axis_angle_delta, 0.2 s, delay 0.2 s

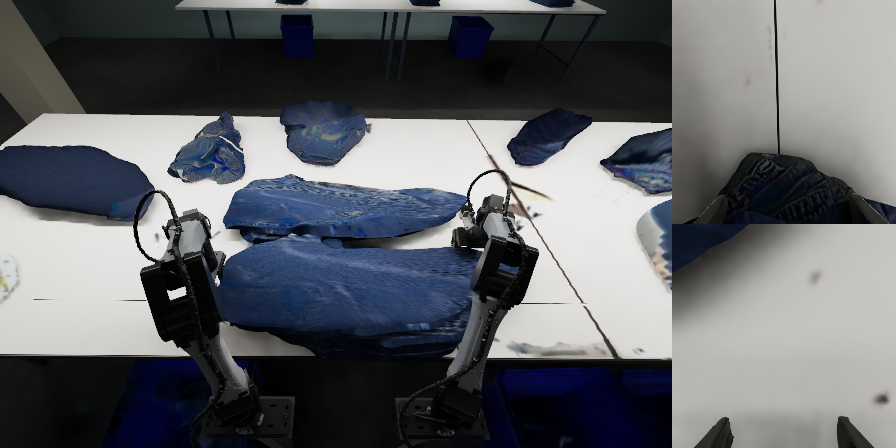R 518 -419 35, 37 3 -93, 2 -100 -2, 62. L 316 380 94, -3 6 -100, 100 1 -3, 68. Camera -118 34 850, 66 -1 -75, 1 -100 1

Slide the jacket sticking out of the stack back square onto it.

right position: -2.3 -3.1 -0.4; rotation: -0.14 0.96 0.25 3.8; gripper: 6.2
left position: 0.4 -3.4 0.1; rotation: -0.65 -0.39 0.65 2.2; gripper: 6.8
